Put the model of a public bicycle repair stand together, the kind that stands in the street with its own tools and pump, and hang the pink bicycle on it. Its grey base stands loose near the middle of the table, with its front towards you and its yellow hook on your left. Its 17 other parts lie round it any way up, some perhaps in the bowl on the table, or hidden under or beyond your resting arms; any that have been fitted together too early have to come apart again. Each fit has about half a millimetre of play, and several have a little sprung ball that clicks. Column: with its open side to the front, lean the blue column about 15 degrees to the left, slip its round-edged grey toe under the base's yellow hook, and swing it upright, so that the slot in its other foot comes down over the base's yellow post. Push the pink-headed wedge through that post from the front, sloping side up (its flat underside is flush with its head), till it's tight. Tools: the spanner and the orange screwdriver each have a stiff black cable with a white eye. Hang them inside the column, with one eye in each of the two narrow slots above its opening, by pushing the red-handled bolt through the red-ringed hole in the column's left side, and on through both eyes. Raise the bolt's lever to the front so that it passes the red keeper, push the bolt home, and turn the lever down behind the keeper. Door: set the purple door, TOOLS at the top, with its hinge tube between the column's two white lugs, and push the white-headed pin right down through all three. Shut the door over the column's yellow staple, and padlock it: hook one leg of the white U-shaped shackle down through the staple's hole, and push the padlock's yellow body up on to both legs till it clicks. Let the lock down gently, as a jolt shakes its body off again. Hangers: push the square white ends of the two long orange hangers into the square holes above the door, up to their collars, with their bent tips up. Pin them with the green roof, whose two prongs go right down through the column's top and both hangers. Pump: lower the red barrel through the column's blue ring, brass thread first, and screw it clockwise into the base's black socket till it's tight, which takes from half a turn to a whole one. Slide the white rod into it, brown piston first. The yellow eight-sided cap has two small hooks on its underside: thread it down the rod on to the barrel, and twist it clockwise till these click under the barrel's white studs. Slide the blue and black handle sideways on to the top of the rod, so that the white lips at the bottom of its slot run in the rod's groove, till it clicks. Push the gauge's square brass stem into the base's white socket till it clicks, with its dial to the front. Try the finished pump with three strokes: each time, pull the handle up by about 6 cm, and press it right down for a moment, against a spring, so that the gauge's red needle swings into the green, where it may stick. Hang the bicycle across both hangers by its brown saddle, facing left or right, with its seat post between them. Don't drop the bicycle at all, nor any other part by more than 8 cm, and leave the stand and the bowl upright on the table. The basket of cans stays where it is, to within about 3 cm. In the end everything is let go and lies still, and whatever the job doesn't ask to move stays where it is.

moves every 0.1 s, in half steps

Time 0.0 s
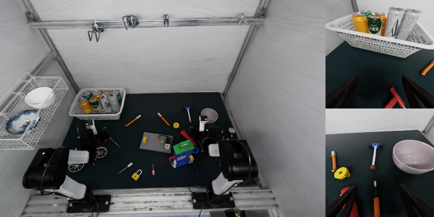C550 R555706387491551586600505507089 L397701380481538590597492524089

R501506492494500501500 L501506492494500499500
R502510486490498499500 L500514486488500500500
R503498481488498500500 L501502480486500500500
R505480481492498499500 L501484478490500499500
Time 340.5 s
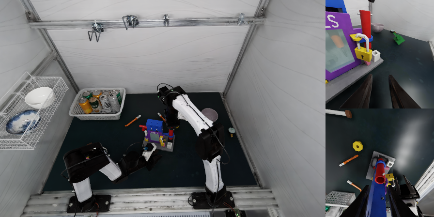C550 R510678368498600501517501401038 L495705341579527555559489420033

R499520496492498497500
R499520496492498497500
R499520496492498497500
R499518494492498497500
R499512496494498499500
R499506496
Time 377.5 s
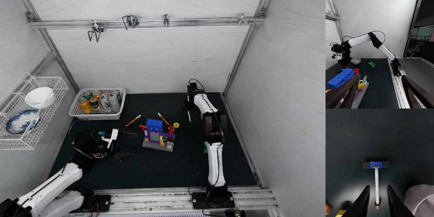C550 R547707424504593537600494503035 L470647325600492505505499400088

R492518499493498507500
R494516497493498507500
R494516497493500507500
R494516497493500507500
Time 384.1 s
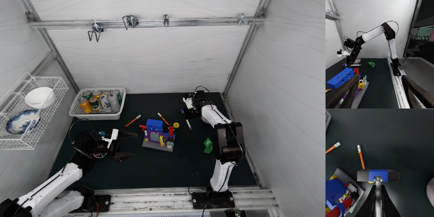C550 R532692398461581544590522539010 L470647325600492505505499400088

R420370400559438546500
R419376394561436546500
R418378390561436548500
R420380388563438548500
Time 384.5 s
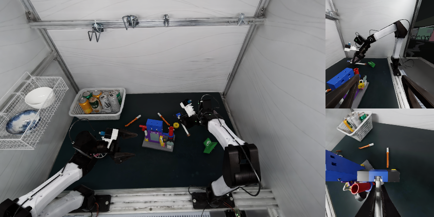C550 R522678379434561544570529565010 L470647325600492505505499400088

R419382384563440548500
R419384384565440548500
R415384380567440547500
R412390377565442548500
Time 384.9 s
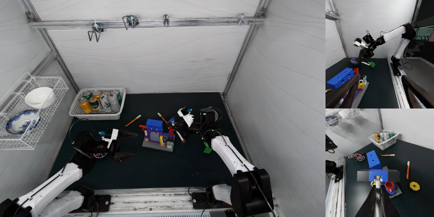C550 R510666360414535536545524586010 L470647325600492505505499400088

R412394375563444546500
R412406375559448544500
R415416378552452541500
R421432392543458536500
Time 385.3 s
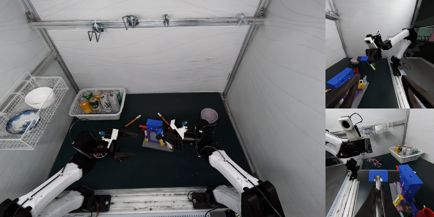C550 R495658340402513515517512598010 L470647325600492505505499400088

R428442405537464533500
R442452433530476526500
R454468456523486521500
R465478481516494516500
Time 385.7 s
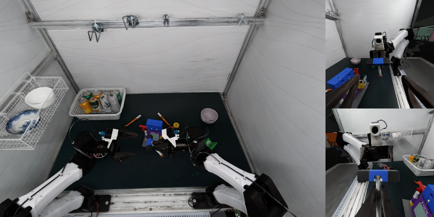C550 R484655328400503499499505600010 L470647325600492505505499400088

R473488492514500512500
R481488497512502511500
R488486498512502511500
R494484501512502511500
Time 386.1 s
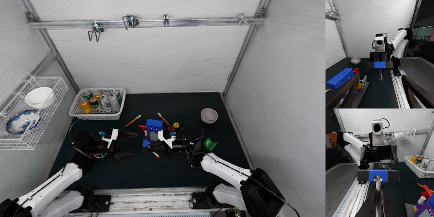C550 R481656327400503497497505600010 L470647325600492505505499400088

R498484500511502509500
R500484500511502509500
R500482498511502509500
R500482498511502509500
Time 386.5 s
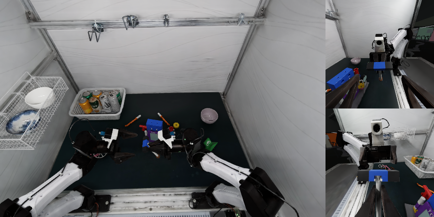C550 R481656327400502498498504600010 L470647325600492505505499400088

R500484498511502509500
R502486498509502507500
R502490498507500505500
R502492500
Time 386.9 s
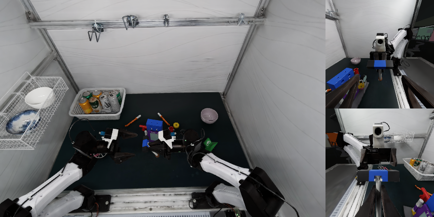C550 R481654327400499498498501600010 L470647325600492505505499400088

R500496500
R500498500
hold
hold
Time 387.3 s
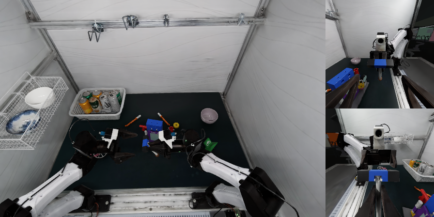C550 R481654327400499498498500600010 L470647325600492505505499400088

hold
L510482501506498487500
L521464503513496474500
L535482505507498475500
L543506504495500480500
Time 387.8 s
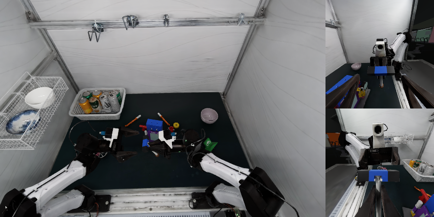C550 R481654327400499498498500600010 L474644325599484503504503400088

L541516504490500487500
L539514503489500491500
L528510500493498493500
L524508501493498495500
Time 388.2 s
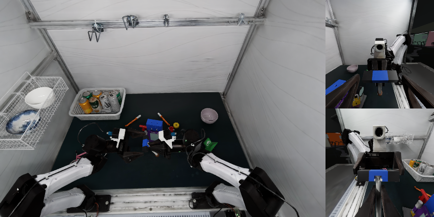C550 R481654327400499498498500600010 L480645325598480501501500400088

L514506502495498497500
L512506502
L508506501
L506506501
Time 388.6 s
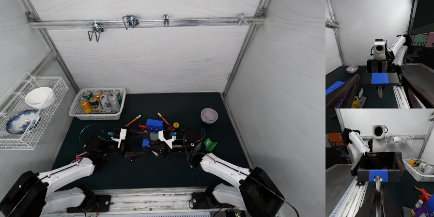C550 R481654327400499498498500600010 L481645325598479502502500400088

L506506501
L504506501
L504506501496498501492
L504508501496498501492
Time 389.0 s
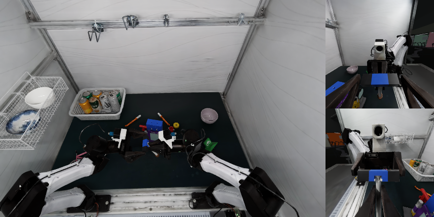C550 R481654327400499498498500600010 L481645325598478502502500400085

L504508501496498501484
L502508502496500503484
L500506500496500503484
L500506500498500502484
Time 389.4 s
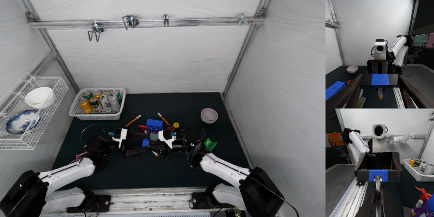C550 R481654327400499498498500600010 L481645325598478503503499400072

L500506500498500502492
L500506500498500502492
L500506500498500502492
L500504498
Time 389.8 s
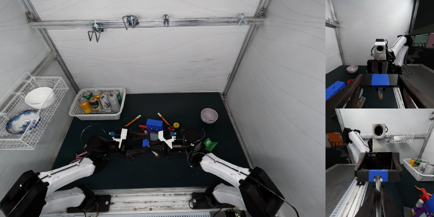C550 R481654327400499498498501600010 L481645325598479503503498400072

L500504498
R500496500
R500496500
R500494500
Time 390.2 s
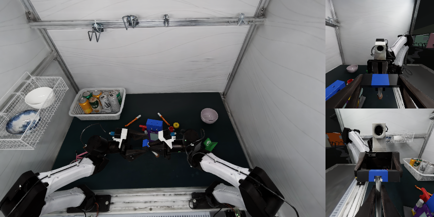C550 R481655327400500498498501600010 L481645325598479503503498400072

R502494500
R502494500
R500494498
R500496498
R500496498
R502496500
R502496500
R502496500
R500496498
R500496498
R500496498
R502496500
R502496500
R502496500
R500496498
R500496498
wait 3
R500498500500500502514
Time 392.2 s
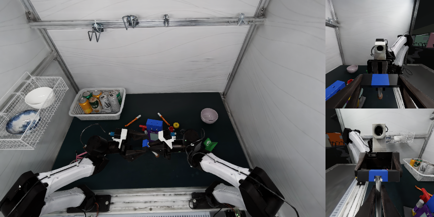C550 R481654327400499498498500600012 L481645325598479503503498400072

R500498500500500502510
R502532500492502483505
R500574502479504463500 L500492502
R504572501479506452500 L500492502
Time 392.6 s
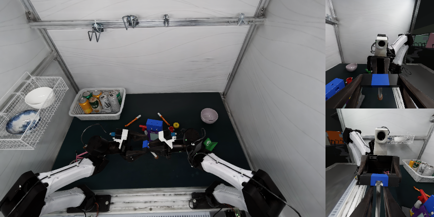C550 R481653327400502499498498600019 L482647325598481503502496400072

R504570501480506446500 L498490502
R506562497482506444500 L498488502
R507560495484506444500 L498488502
R505546493489504449500 L498490502
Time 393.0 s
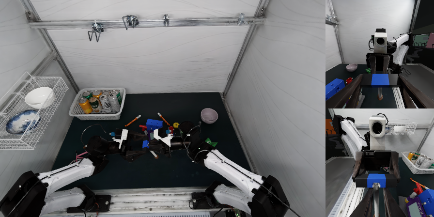C550 R481653328402520502502498600019 L481646325598480503503497400072

R503534494494504454500 L500492502
R499528494495502464500 L500494502
R497524496494500473500
R497530496493498479500 L501504504
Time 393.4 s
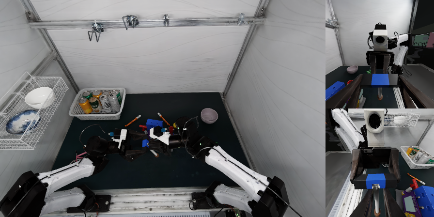C550 R481652328405531505504496600019 L481645325598478503503500400072

R497530494492498483500 L500506502
R499530494492498487500 L502506502
R497528494492496489500 L502504502
R497526492493496491500
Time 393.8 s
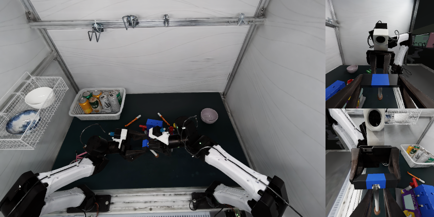C550 R481653328406534505504496600019 L481645325598479503503498400072

R497526492493496491500
R499520492493496493500
R499516494495498495500
R501510496495498497500 L500494498
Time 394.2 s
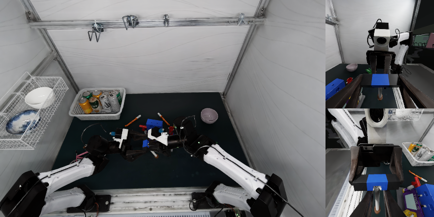C550 R480655328407536504503498600019 L482647325598480503503496400072

R501508496 L498492498
R502508498 L498492498
R502506498 L498492498
R502506498 L498492498
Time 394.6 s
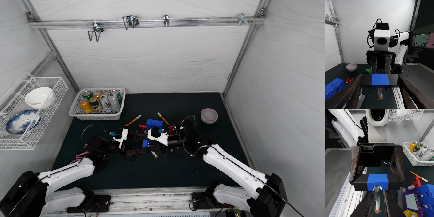C550 R480655327407537503502498600019 L482647325598481503503496400072

R502506498 L498494498
R502504500 L498494498
L500494498
L500494498
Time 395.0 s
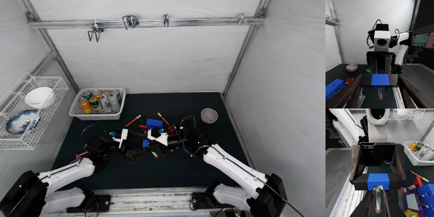C550 R481655327407537502502499600019 L482646325598480503503497400072

L500496498
hold
hold
hold
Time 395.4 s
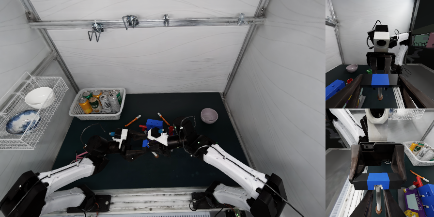C550 R481655327407537502502499600019 L481646325598480503503498400072

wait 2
R500504500500500498492 L501512504497500505490
R500504500500500498492 L503522506491500507490
R500504498498500498489 L503532506490500516490
R502504498498500498491 L503538506489502522490
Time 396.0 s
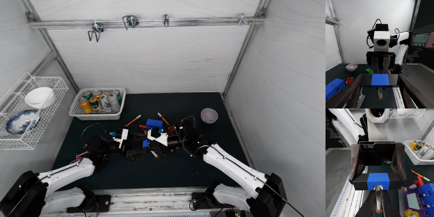C550 R481656327408538502502500600009 L482647325598482503502497400072

R506500499500500500492 L498516500495502519490
R510496501500500500495 L494498497500502516490
R514494498500500502495 L487496496502502512490
R518492500 L482498498505502507490
